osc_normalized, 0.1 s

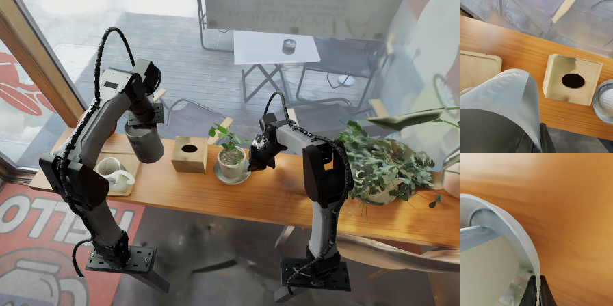R 340 -95 49, -11 45 -89, -3 -89 -45, 5. L 356 233 248, 28 2 -96, 20 -98 4, 8. Camera -170 -44 888, 57 3 -82, 7 -100 1

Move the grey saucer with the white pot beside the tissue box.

[-0.002, 0.002, -0.022, 0.000, 0.003, 0.004, 1.00, -0.036, -0.036, 0.008, 0.001, -0.001, -0.029, 1.00]
